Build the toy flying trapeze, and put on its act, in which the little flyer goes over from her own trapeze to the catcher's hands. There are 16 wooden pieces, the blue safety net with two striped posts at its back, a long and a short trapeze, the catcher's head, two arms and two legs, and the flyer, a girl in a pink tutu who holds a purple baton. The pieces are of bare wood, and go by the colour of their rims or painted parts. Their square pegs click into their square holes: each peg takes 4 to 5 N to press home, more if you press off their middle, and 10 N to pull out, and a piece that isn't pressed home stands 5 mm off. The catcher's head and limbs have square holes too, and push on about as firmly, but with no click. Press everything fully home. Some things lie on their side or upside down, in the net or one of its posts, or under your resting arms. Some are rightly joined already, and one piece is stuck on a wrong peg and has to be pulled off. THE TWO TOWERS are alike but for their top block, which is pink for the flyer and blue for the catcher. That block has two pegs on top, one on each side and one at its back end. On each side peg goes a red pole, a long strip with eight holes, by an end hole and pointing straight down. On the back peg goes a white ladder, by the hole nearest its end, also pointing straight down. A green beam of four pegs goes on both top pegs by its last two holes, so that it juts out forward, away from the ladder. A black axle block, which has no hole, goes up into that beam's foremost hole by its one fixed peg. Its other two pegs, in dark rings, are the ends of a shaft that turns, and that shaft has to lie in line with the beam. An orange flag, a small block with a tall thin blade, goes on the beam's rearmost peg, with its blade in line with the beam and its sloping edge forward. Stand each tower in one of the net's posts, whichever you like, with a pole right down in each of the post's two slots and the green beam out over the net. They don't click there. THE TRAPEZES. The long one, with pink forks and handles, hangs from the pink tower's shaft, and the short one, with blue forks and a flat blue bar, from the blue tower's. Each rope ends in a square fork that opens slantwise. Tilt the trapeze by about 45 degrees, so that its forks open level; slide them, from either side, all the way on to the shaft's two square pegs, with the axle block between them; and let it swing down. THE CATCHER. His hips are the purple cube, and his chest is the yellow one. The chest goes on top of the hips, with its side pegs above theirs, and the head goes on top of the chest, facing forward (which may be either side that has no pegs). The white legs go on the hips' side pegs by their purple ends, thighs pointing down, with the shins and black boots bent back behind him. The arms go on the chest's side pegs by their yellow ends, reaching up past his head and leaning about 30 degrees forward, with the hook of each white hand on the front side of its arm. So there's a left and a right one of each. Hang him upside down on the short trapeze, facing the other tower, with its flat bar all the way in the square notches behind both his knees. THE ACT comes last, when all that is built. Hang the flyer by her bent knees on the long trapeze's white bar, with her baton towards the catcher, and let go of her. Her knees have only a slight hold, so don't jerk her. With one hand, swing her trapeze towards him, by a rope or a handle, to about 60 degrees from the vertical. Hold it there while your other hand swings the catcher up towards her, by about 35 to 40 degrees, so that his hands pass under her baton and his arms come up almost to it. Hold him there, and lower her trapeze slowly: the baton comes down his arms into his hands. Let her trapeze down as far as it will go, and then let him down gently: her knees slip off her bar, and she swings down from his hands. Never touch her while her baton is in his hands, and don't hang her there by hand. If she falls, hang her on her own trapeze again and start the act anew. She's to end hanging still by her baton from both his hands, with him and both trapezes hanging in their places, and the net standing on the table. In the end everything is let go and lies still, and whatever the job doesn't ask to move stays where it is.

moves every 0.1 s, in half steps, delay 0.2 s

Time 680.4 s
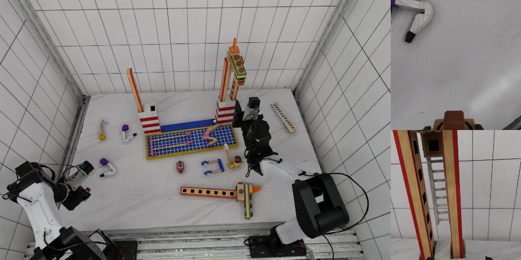C557 R545668389491495599599506509042 L405704315523592531582499443030

R517446452513514513500 L557486524502468480490
R514452447512514516500 L559490532502466480490
R510444433516512518500 L573490540504464479490
R514450449514510515500 L549486534506470482490
R518446449515512517506 L542482542508464483490
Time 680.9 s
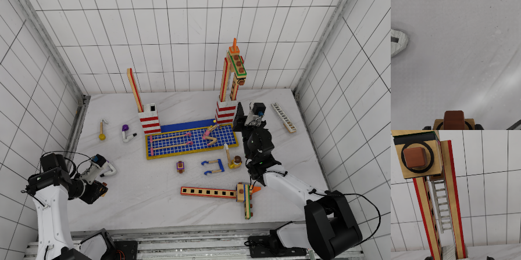C557 R544658378497487599599514505042 L421703319531590532587487453030

R515450444516510518506 L546480552510462482490
R508444429518510522500 L564480559514464480490
R512450446516508518500 L539480549512468485490
R514448442517508520500 L533474557514466484490
R514454438516508523500 L537466564518464484490
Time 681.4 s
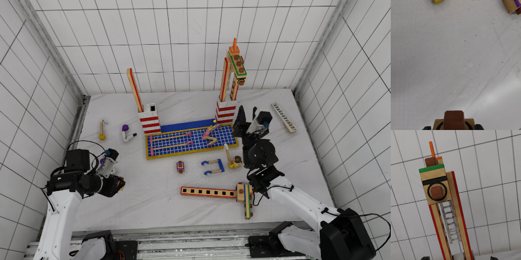C557 R544648366503477597597524503047 L435702325537585537591475467030

R505452424517504525500 L556462569521466480490
R507448416518502529507 L559456570523466476490
R511452414515502533507 L555448574527464474490
R510458417513502532500 L553442575528464473490
R507470419505500532500 L555434574530464468490
